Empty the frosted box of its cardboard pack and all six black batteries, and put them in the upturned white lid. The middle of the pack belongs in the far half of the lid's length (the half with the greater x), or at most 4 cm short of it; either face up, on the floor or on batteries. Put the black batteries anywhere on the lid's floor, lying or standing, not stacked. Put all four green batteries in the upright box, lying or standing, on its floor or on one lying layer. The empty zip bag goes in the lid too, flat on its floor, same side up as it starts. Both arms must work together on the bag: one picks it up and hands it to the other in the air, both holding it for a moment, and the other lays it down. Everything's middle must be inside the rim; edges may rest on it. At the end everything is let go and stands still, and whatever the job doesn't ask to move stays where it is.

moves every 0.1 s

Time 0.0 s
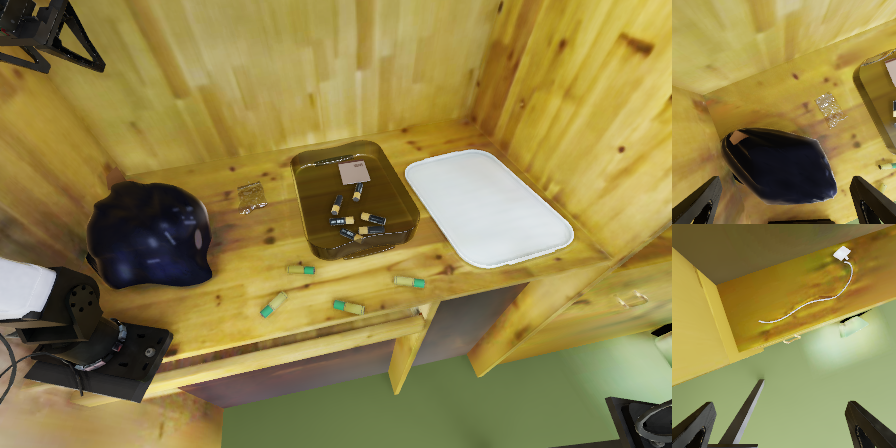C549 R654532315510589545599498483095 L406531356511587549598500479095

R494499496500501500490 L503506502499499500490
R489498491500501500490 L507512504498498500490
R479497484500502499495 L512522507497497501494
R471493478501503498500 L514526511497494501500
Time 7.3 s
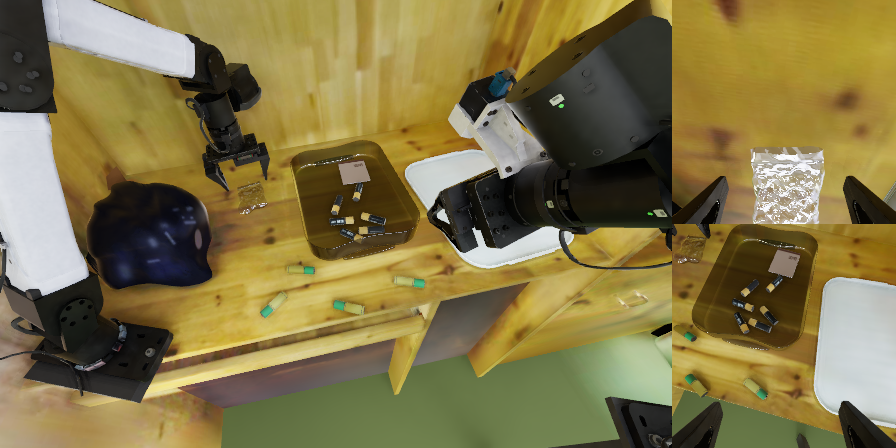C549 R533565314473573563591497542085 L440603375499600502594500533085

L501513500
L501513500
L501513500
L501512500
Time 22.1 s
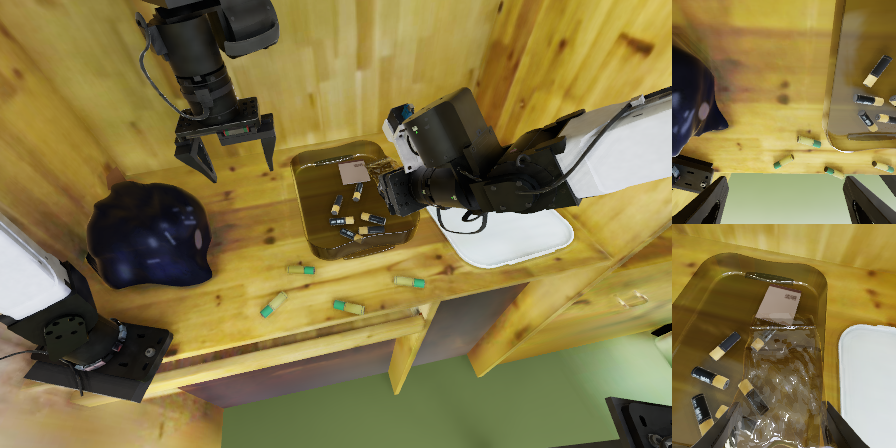C549 R519585347472563573592496539058 L459567338500600502598500521085

R534491514503502504490 L472493476499523501500
R534491514503502504490 L472493475499522501500
R534492514503502504490 L472494475499521501500
R533492514503502504490 L473495476499519501500
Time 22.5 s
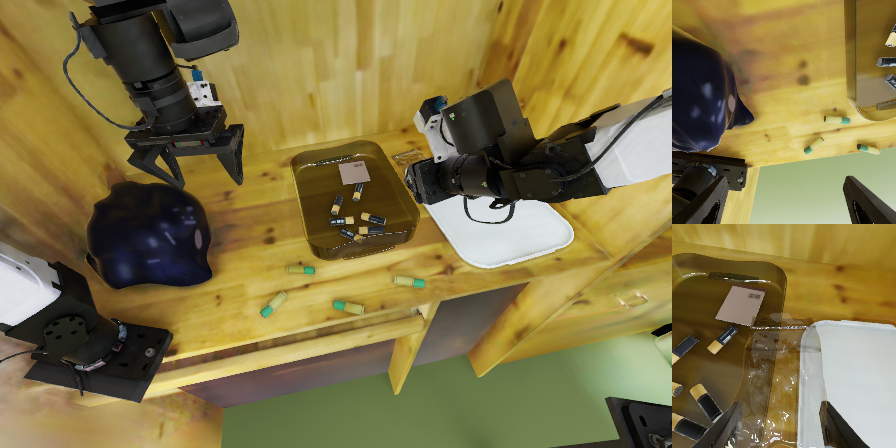C549 R533586354477563574594496533058 L448564328501600503600499498085

R533493515503502504490 L475495477499517501500
R533493515503502504490 L480497481499514501500
R533494515503502503490 L483498485499511501500
R532495515503502503490 L488499490498508501500
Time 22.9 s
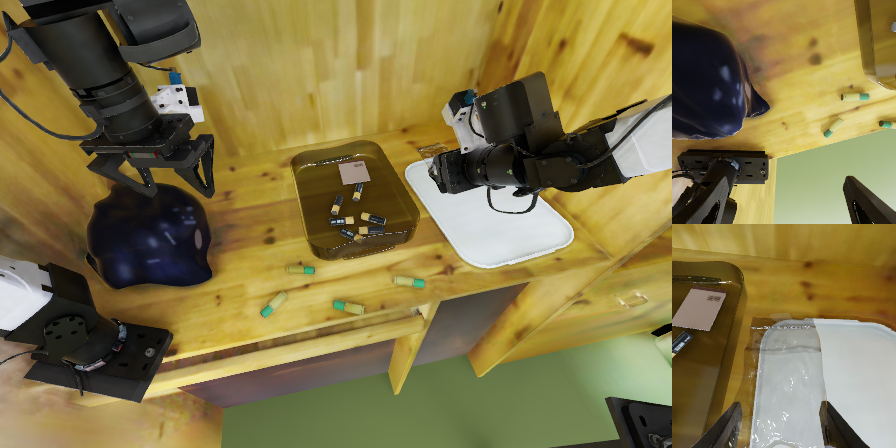C549 R546587360482563576596496526058 L442562322501600503599499485085

R531495514503501503490 L492500493498506501500
R531498514503501503490 L496501497498503501500
R532502514503501503490 L498502499
R531506514503501503490
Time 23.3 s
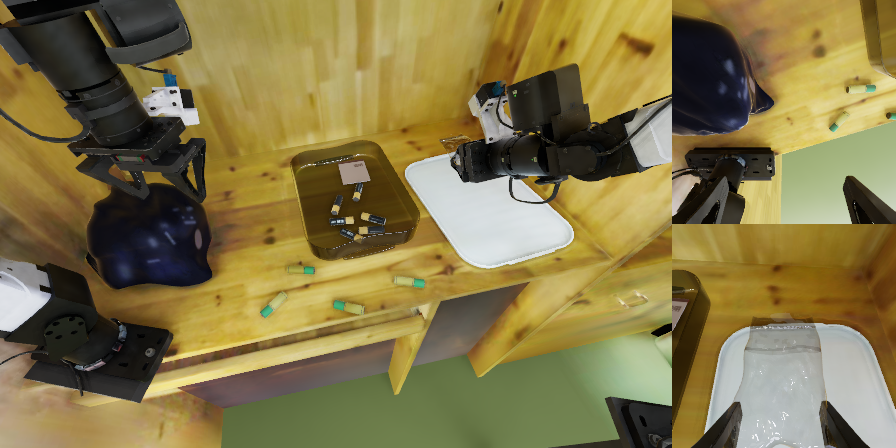C549 R556587365485562577598497521058 L440562320501600502598500482085

R530511514502500502490
R527519513501500501490
R525524511501499501490
R514518506
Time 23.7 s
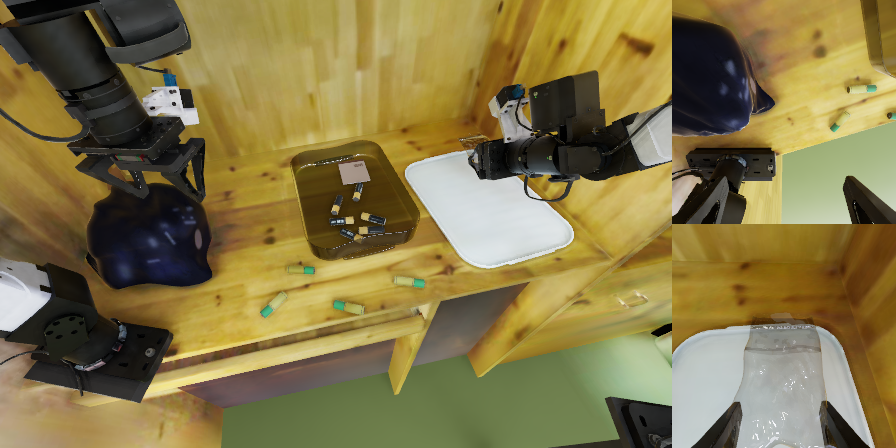C549 R569593371490562578599497516058 L440562320501600502598500482085

R509518503502498502490 L501501500
R506516503502498502490 L501501499
R506517503502498502490 L501501499
R505518501502498502490
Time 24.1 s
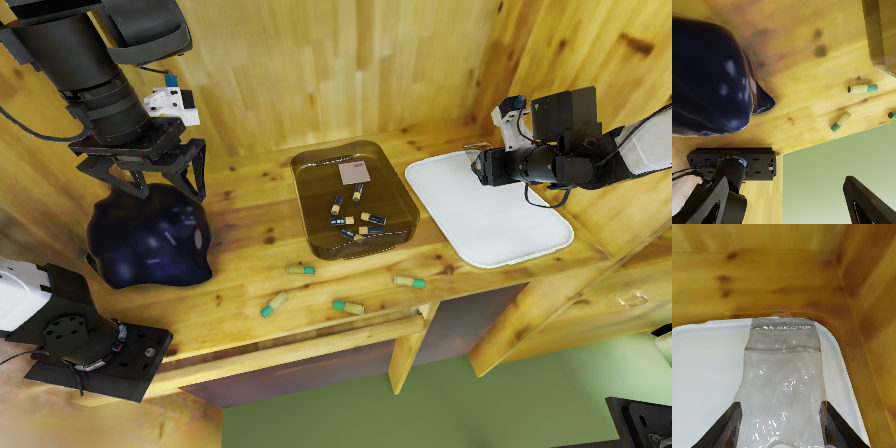C549 R572597373490562578599497515058 L440562320500600502598500482085

R504516499502498502490
R501512498502497502490
R499509498502497502490
R499508498502498502490
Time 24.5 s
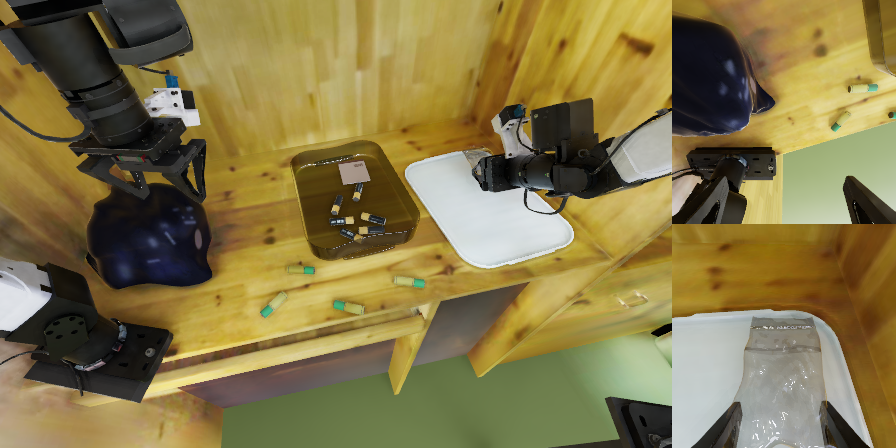C549 R573602374490561579599497515058 L440562320500600501598500482085

R499510497
R499511496
R499511496
R499509496
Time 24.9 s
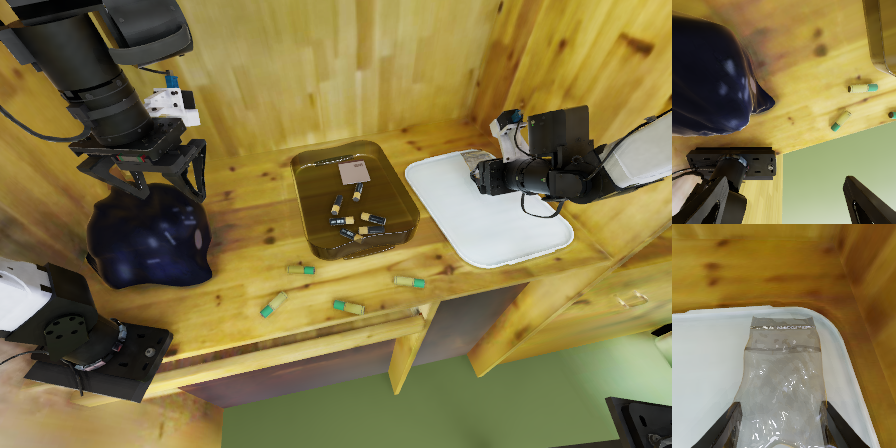C549 R573604374490561579599497515058 L440562320500600501598500482085

R499506496
R499504495
R499503495
R499504495
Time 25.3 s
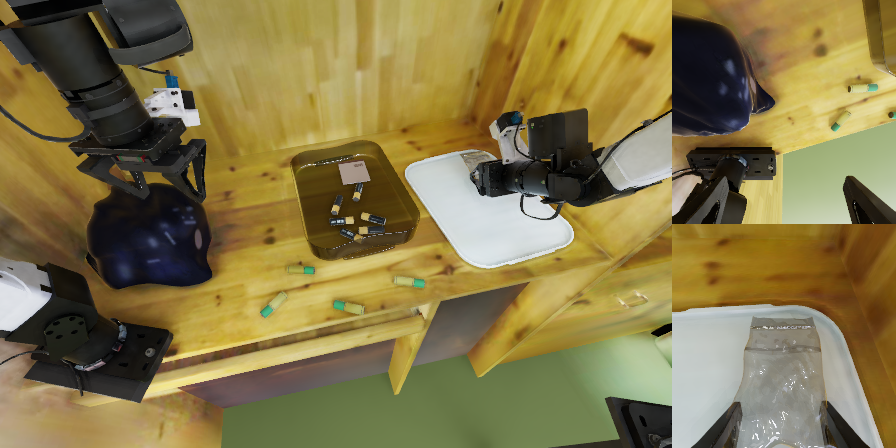C549 R573605374489560579599498516058 L440562320500600501598500482085

R499503496500498501528
R500501498500499501528
R500500499500499500520
hold
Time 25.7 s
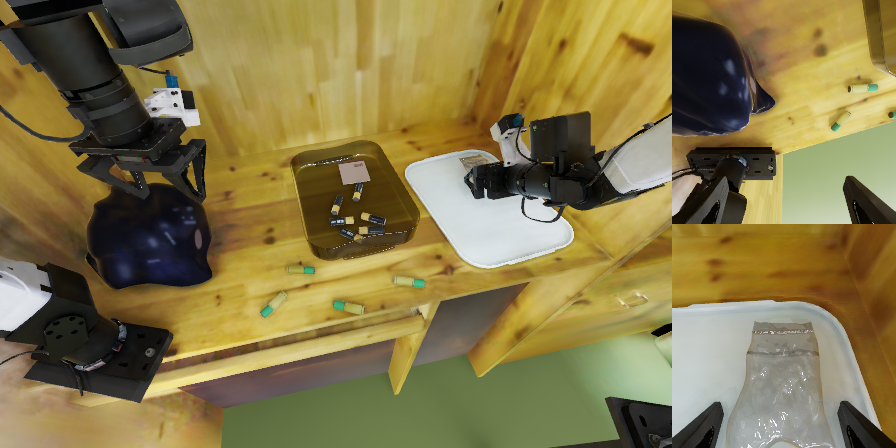C549 R573605373488560579599499517084 L440562320500600501598500482085

hold
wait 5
R500493500
R500486500
R499473500
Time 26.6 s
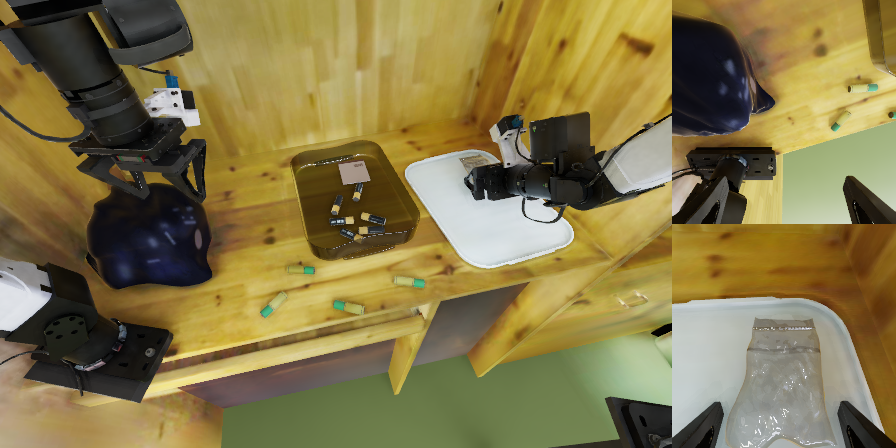C549 R573606372488561578599498517084 L440562320500600501598500482085

R498459501
R494447502
R490444503
R481452499
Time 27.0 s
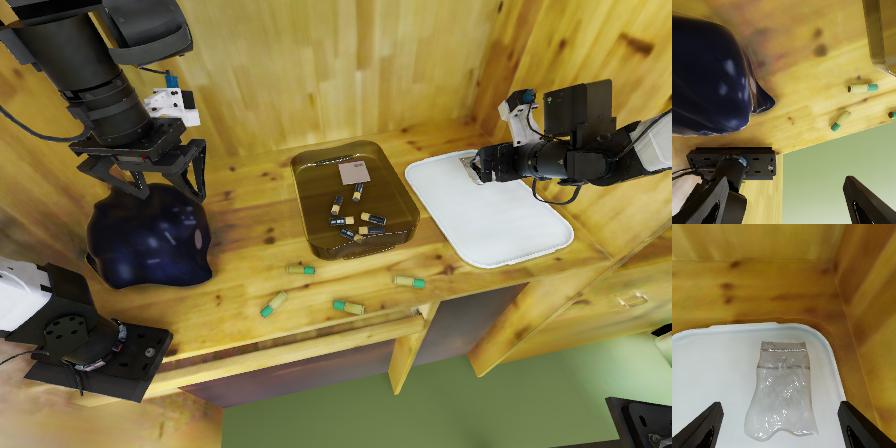C549 R572593373487560579598498517084 L440562320500600501598500482085

R472462494
R463474490497502500500
R461479490497503500500
R463482491497505501500
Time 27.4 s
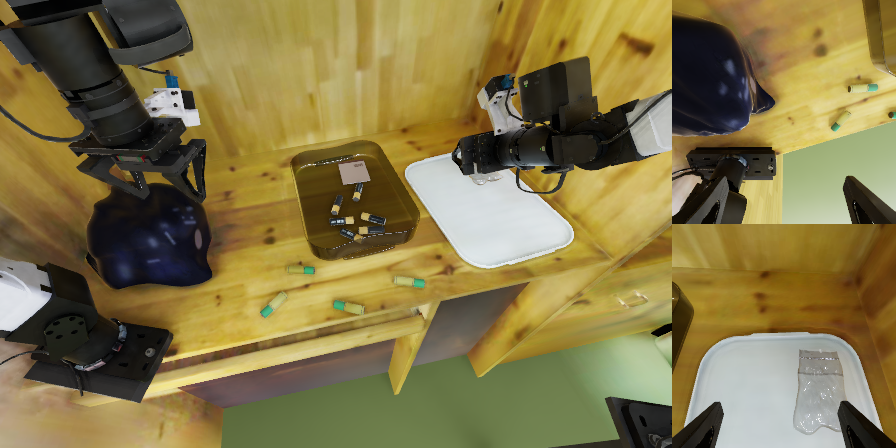C549 R560587370485562577598497521084 L440562320500600501598500482085

R464482492498506501500
R465484492499506501500
R464487492499506500500
R464493492498506500500
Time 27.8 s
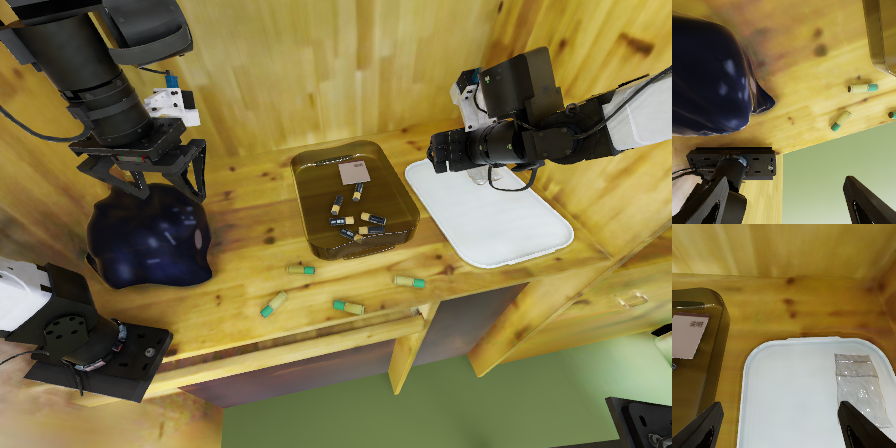C549 R548583367485562577598498520084 L440562320500600501598500482085

R463497493497506500500
R464500493496507499500
R464500492496507499500
R464499492497507499500
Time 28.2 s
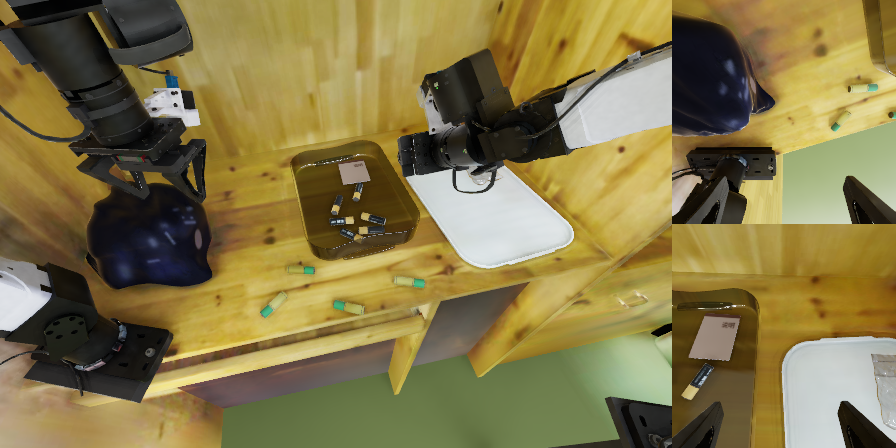C549 R532582365486564576598498519084 L440562320500600501598500482085

R465500492497506499500
R465501493497506499500
R465502493497506499500
R464503494497506499500
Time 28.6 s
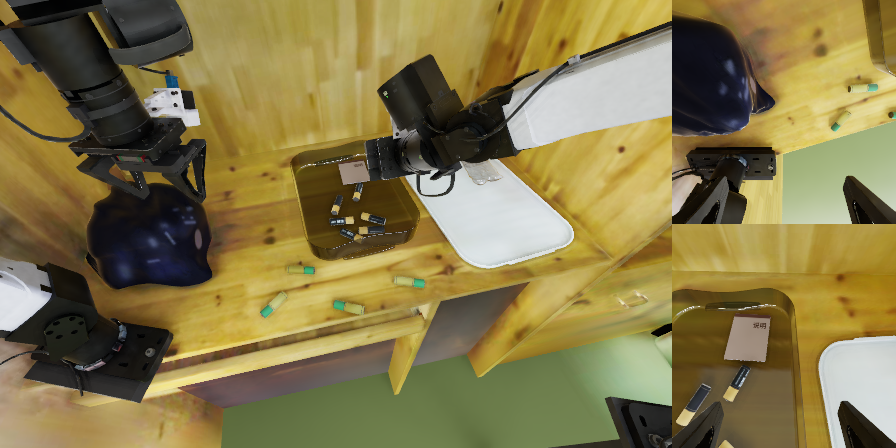C549 R520583363487565575598499519084 L440562320500600501598500482085

R464505495497506498500
R466510501497506498500
R469514506497506498500
R478521514497506498500
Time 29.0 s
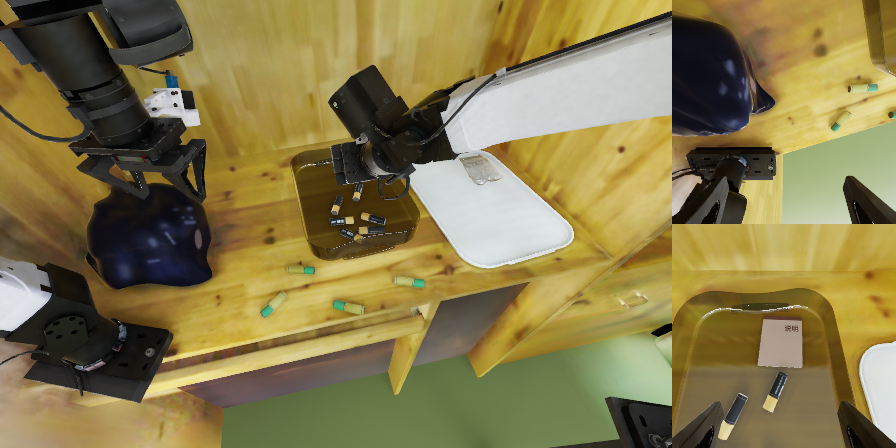C549 R505586364488567573599500517084 L440562320500600501598500482085

R487524518498506497500
R495518514498505497500
R498515514499504498500
R499510514500503499500
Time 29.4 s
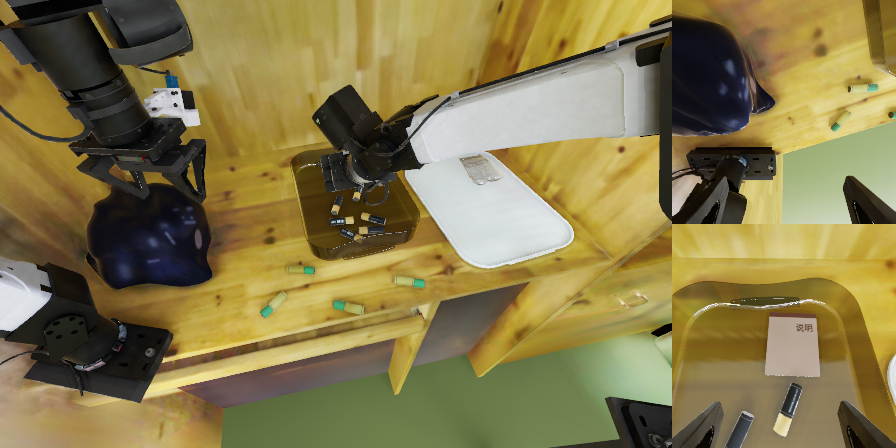C549 R501593368490569572599498516084 L440562320500600501598500482085

R499508517500503500500
R500507514500503499500
R500507512
R499506508
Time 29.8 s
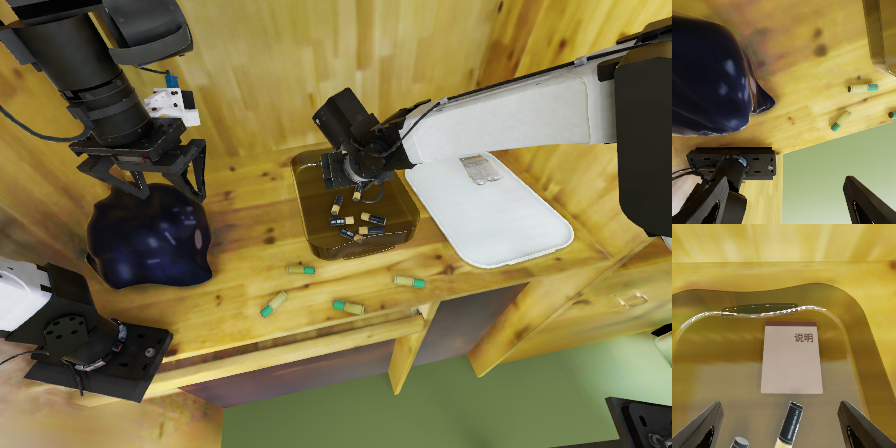C549 R501596372491569572599498514084 L440562320500600501598500482085

R499506508
R499506508
R500505507
R500505507
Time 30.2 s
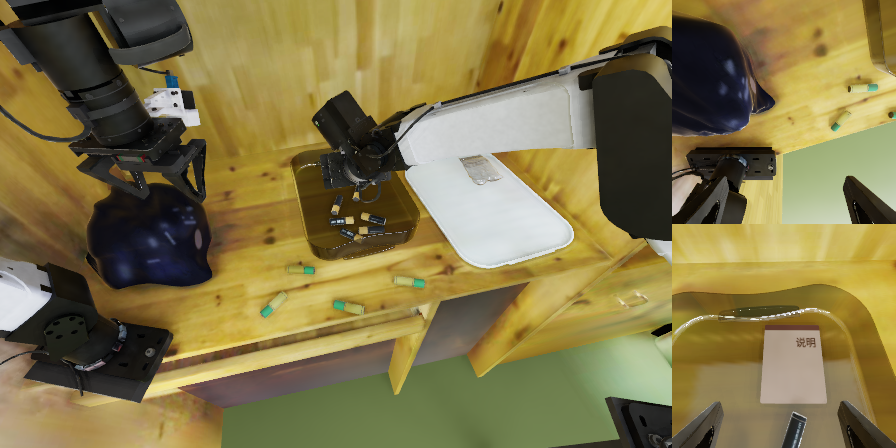C549 R500598374491568572599499513084 L440562320500600501598500482085

R500505506
R500504505
R501503503
R501502502
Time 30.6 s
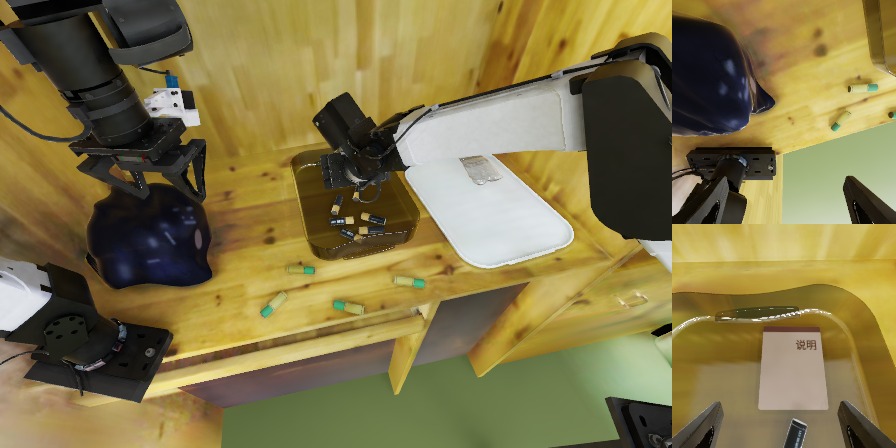C549 R500599375491569572599498513084 L440562320500600501598500482085

hold
hold
R505500501499501499494
R511501501499501499494
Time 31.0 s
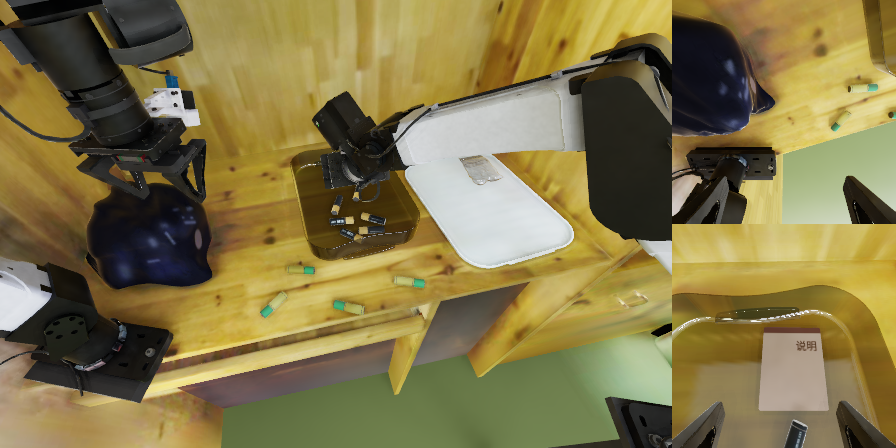C549 R500599375491569572599498513082 L440562320500600501598500482085

R511504504
R508507507
R502505510
R498508512
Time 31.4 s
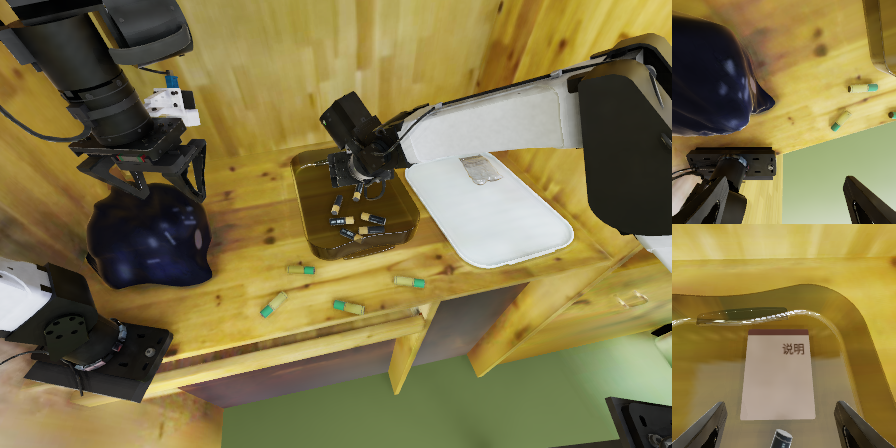C549 R503601378493569572599498512079 L440562320500600501598500482085

R496509512
R497509511
R498506508
R498503507
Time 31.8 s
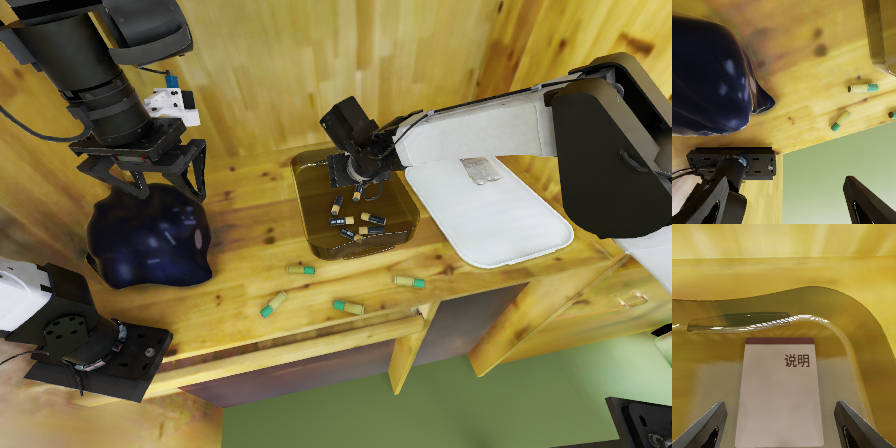C549 R502604381493569572599498512079 L440562320500600501598500482085

R498504507
R498504506
R500505505
R501506504
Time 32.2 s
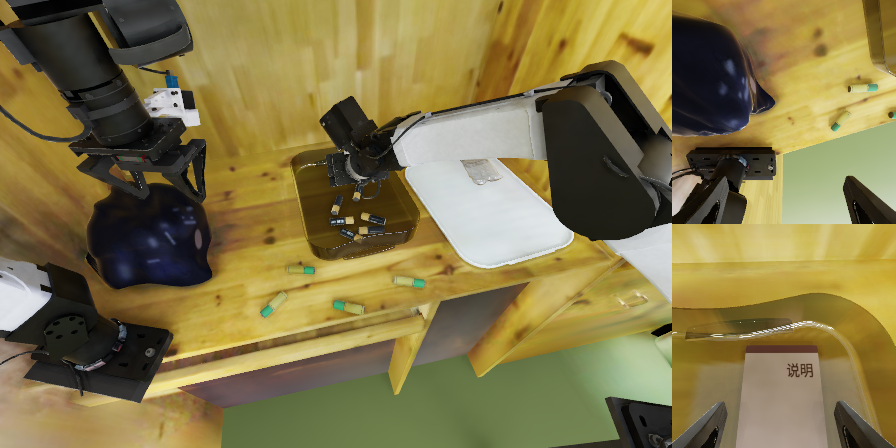C549 R502604383492569572599498512079 L440562320500600501598500482085

R500505504
R500504504
R500503502
R500502501
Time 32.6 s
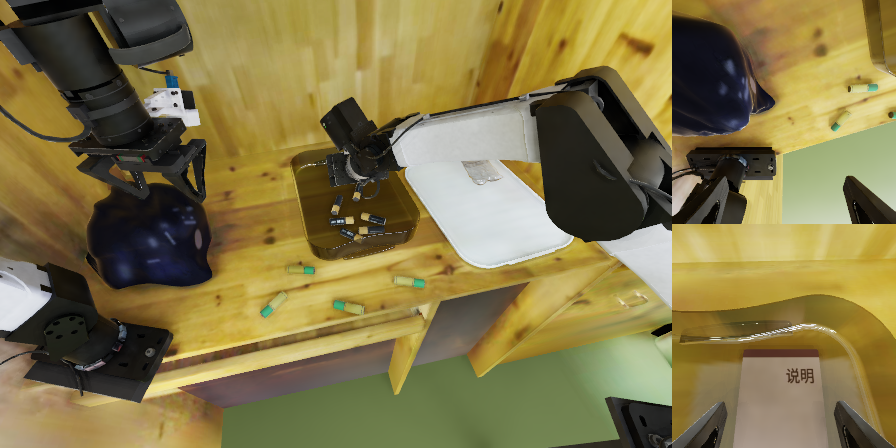C549 R502605384492569572599498512079 L440562320500600501598500482085

hold
hold
R501502499
R501502499
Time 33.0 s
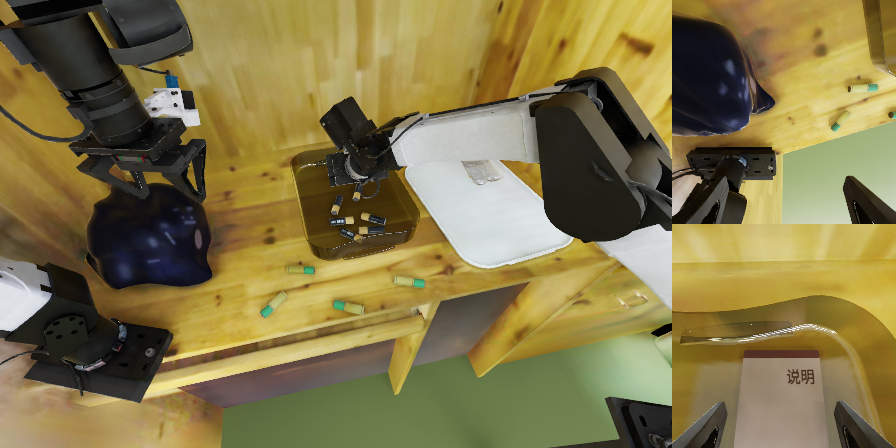C549 R501605384492569572599498513079 L440562320500600501598500482085

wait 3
R500503500
R500504500
R500506500
R500505500
R500504500
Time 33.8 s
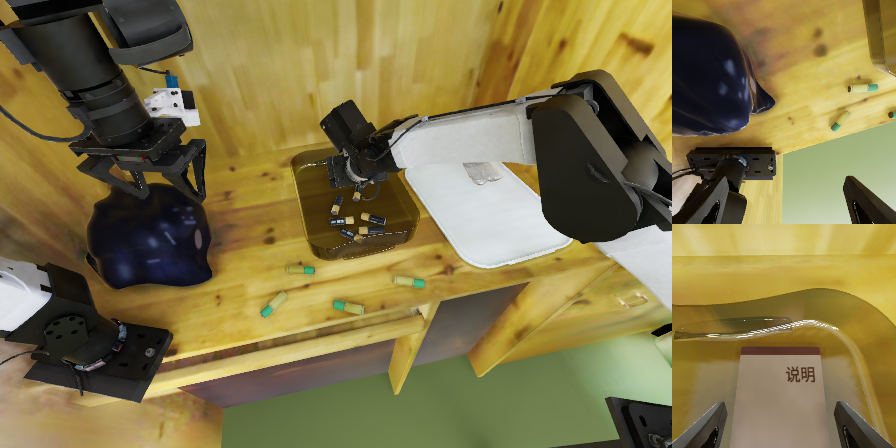C549 R502607384493570571599497513079 L440562320500600501598500482085

R500505500
R500506500
R500508500
R500509500
R500510500
R501510499500500500473
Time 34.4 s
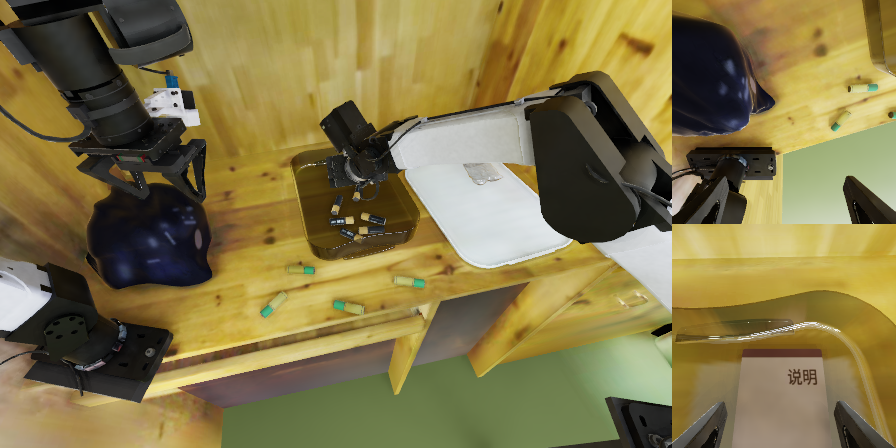C549 R501607385492569572599498513073 L440562320500600501598500482085

R500500500500500500473
R500500500500500500486
R500500500500500500489
R500500500500500500489
R500493500500500500489
R501486500
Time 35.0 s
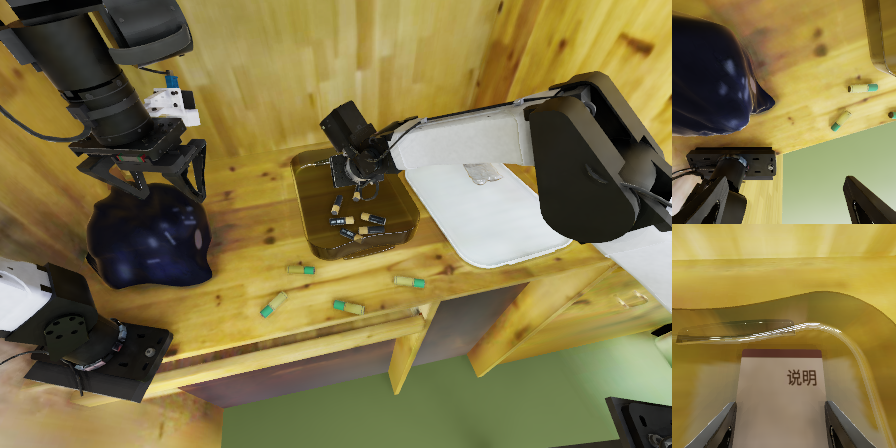C549 R501607385492569572599498513063 L440562320500600501598500482085

R502474499
R503462499
R508450499
R512438498
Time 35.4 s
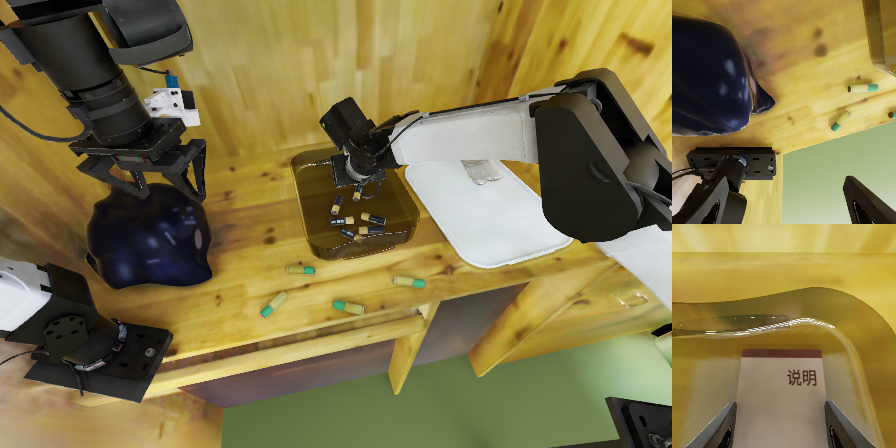C549 R503605384494571570599496513063 L440562320500600501598500482085

R519431498503500503490
R525431496504499503490
R532444492503499503490
R536457490502498502490
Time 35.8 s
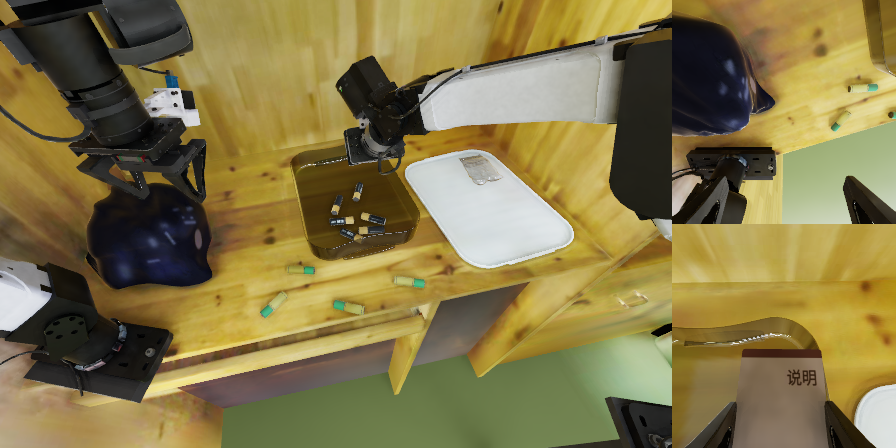C549 R512591382494571570599496513063 L440562320500600501598500482085

R537468489503498502490
R535470491504497503490
R534471492506497504490
R532470494507496506490
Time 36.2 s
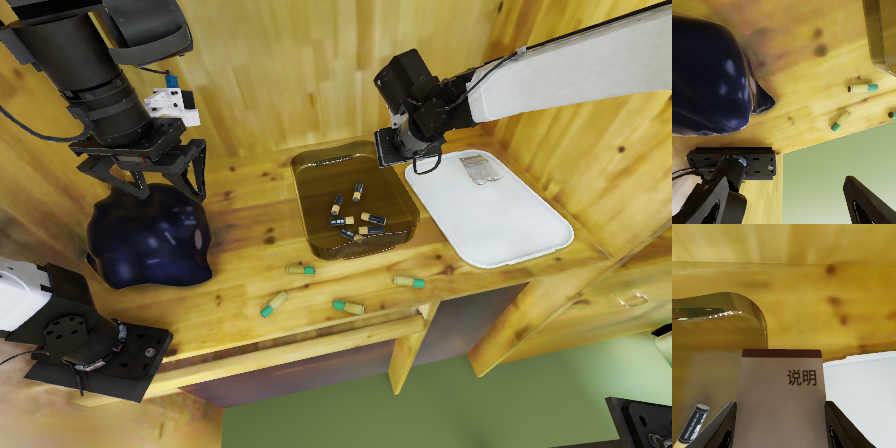C549 R526590377496574567599494514063 L440562320500600501598500482085

R532473495507497506490
R531476496508497506490
R529483496508496506490
R528490494507496505490
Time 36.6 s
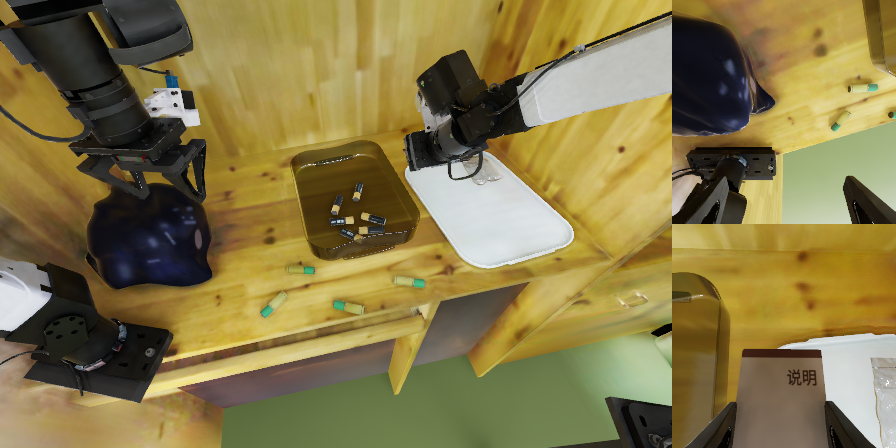C549 R540592374494574567599494515063 L440562320500600501598500482085

R523497496507496505490
R518501499508497505490
R507494502509497505490
R501494504509497505490
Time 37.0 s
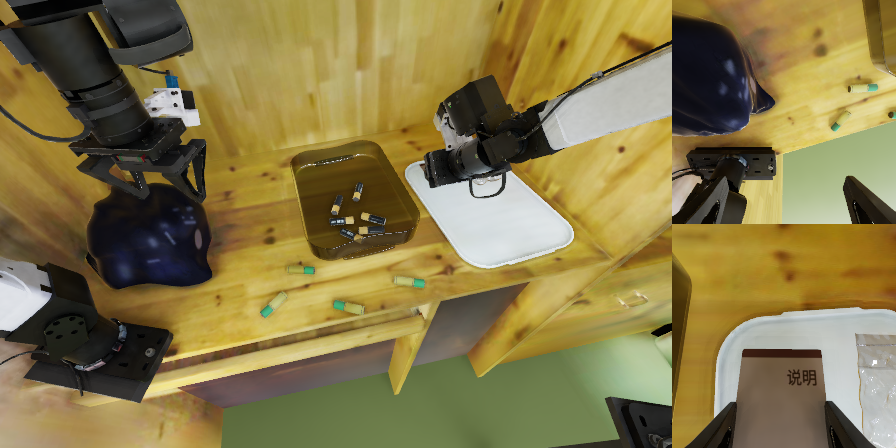C549 R548600371494575565599494516063 L440562320500600501598500482085

R498493506509498506490
R499497505508498505490
R500502503506499504490
R499503503505499503490
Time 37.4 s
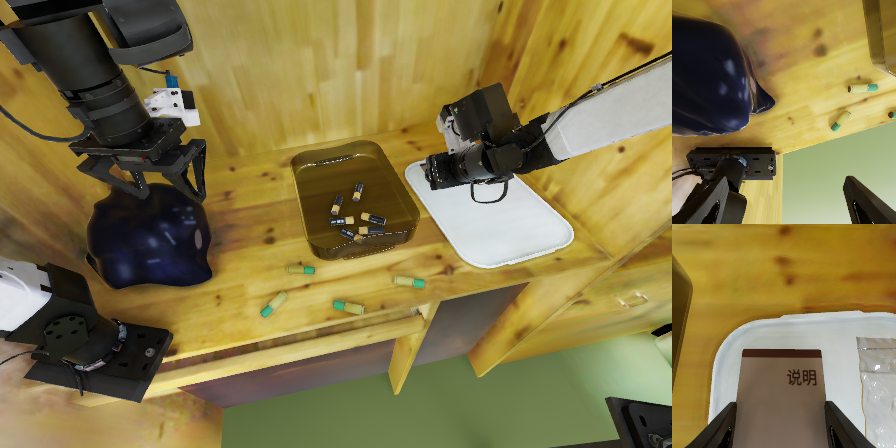C549 R548601372491572569599496517063 L440562320500600501598500482085

R498506502504499503490
R499506501503499502490
R499506501503500502490
R499504501503500502490
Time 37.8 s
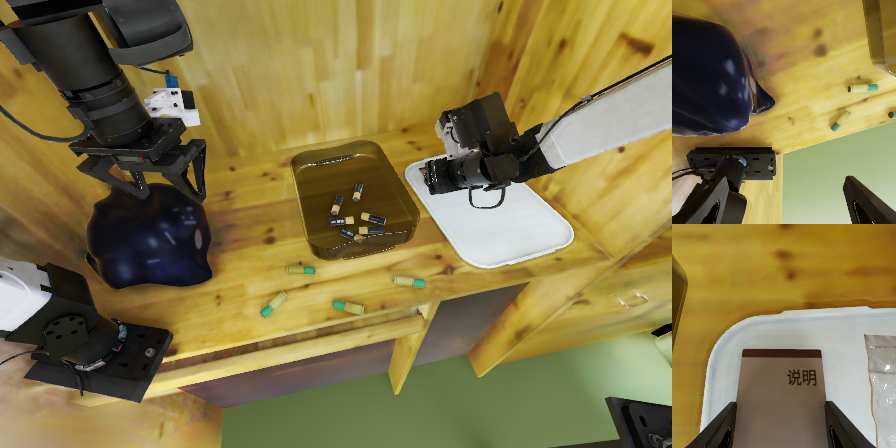C549 R548604372490571569598497517063 L440562320500600501598500482085

R499504501503500502490
R499504501503500502490
R499503501503500502490
R499501500503500502490
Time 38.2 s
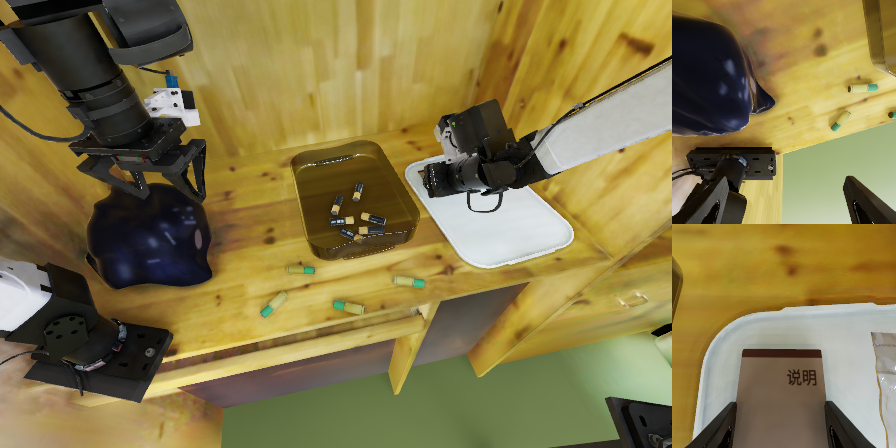C549 R548606372490571570598497517063 L440562320500600501598500482085

hold
hold
hold
R499498500502500501517
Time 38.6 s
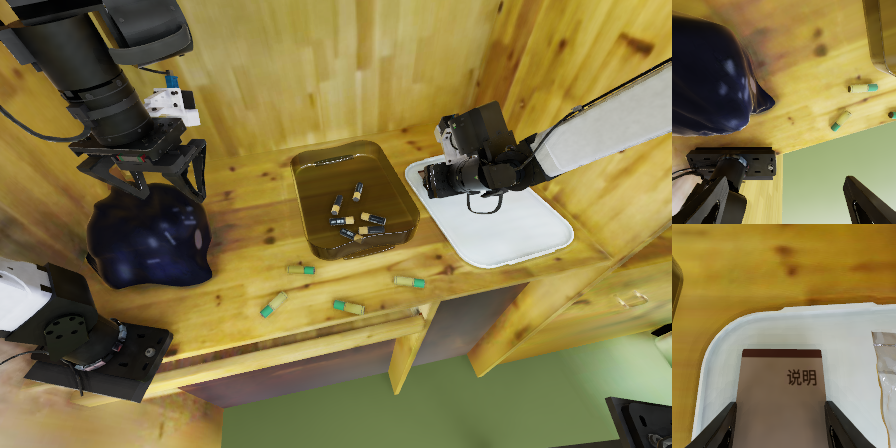C549 R548606372490570571598497517065 L440562320500600501598500482085

R499498500501500501517
R499498500501500501513
R500498500
hold
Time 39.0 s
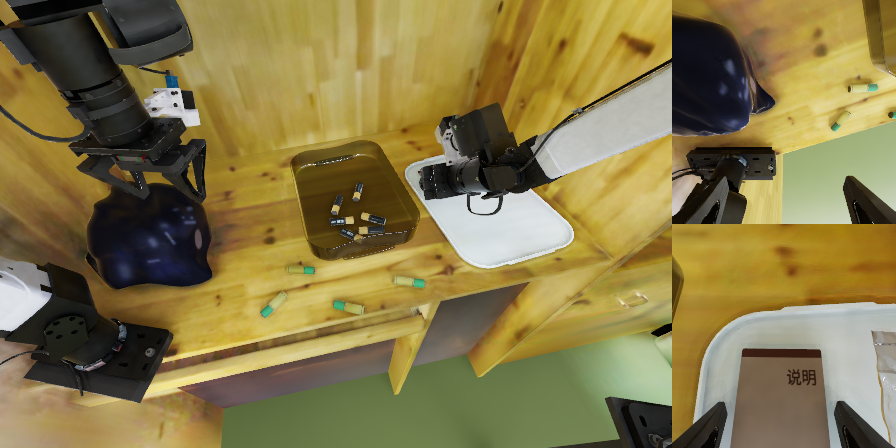C549 R548606372489570571598498517079 L440562320500600501598500482085

R499498500
R499498500
R499498500
R499498500
R499498500
R500498500
R500498500
R500498500
R500498500
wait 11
R500492500
R500485500
R500475500
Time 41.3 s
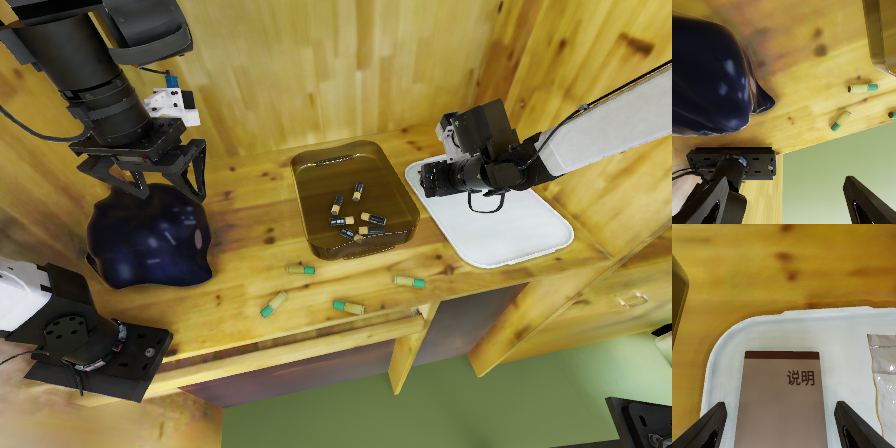C549 R548604372489569571598498517079 L440562320500600501598500482085

R499467500
R496461500
R494457501499501500500
R488460497496503500500
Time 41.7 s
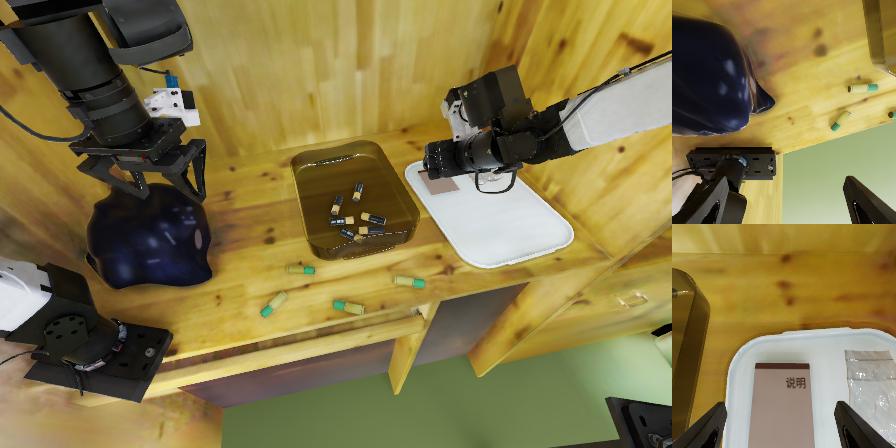C549 R548591372488568572599499517079 L440562320500600501598500482085

R483466492494505501500
R474479484492507501460
R471490479491509501460
R470499477490511501475
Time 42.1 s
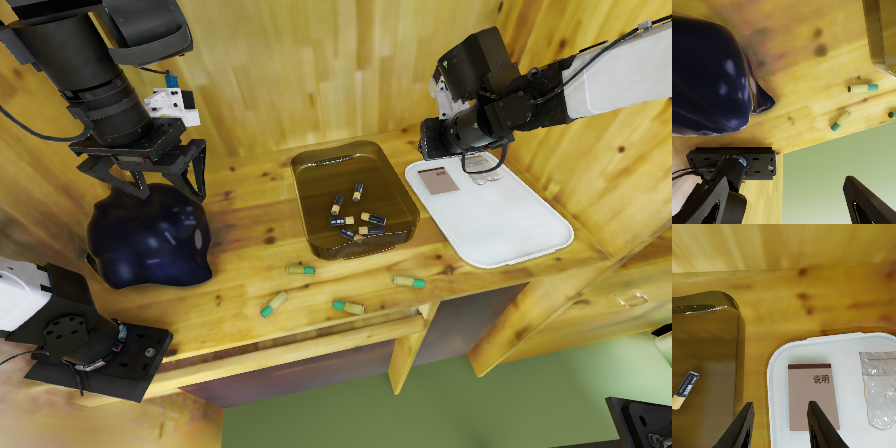C549 R537581369488571570599503514039 L440562320500600501598500482085

R470502479490513501500
R471509481489514501500
R472517482488515501500
R473524481487516500500
